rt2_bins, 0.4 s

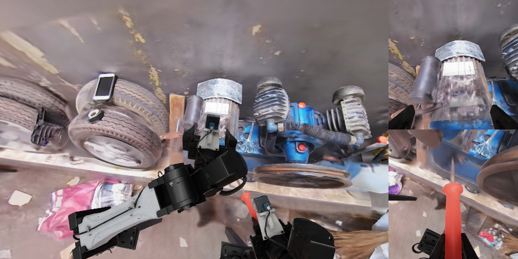R 152 -245 1011, 45 22 -87, 44 -90 -1, 20. L 372 -84 1093, 89 2 -45, -1 -100 -7, 94. Camera 178 -101 1580, 37 12 -92, 15 -99 -7

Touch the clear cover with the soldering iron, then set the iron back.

0 142 129 124 135 118 109 255 129 168 132 127 130 129 0
